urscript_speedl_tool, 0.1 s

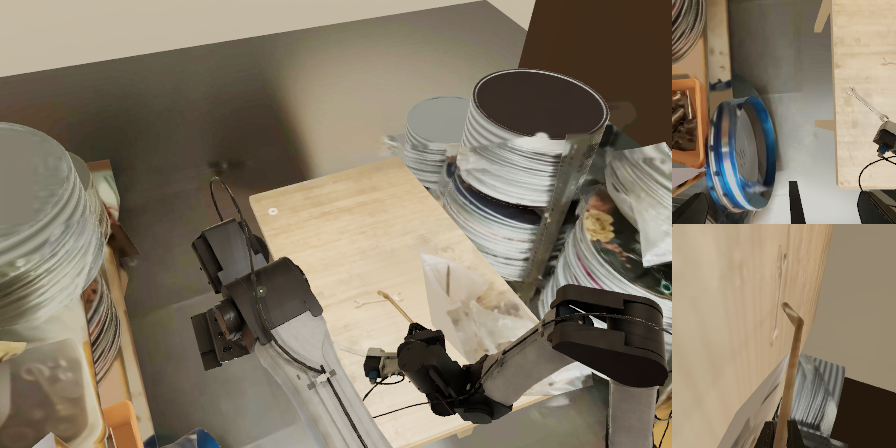R 156 876 591, -14 32 94, -18 -94 30, 10. L -110 631 420, -17 88 45, 93 0 36, 92. Camera 933, 0 71 71, 100 -1 0

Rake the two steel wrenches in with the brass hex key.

speedl(in_tool([0.033, -0.039, -0.120, 0.00, 0.00, 0.00]), a=5) # right
rq_move(255) # right
speedl(in_tool([0.000, 0.000, 0.000, 0.00, 0.00, 0.00]), a=5) # left
rq_move(0) # left
